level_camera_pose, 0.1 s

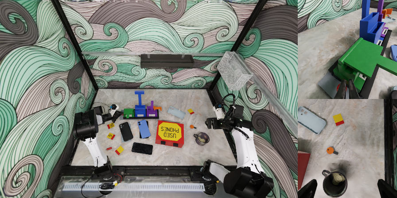R 428 704 384, -2 85 53, 100 -1 6, 93. L -218 841 541, 78 33 54, 58 -2 -82, 7. Camera 894, 1 77 64, 100 -1 0
R607676346498585553600499506093 L445710385578533554558498418007

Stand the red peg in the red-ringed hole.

L440714375567554550564492423015
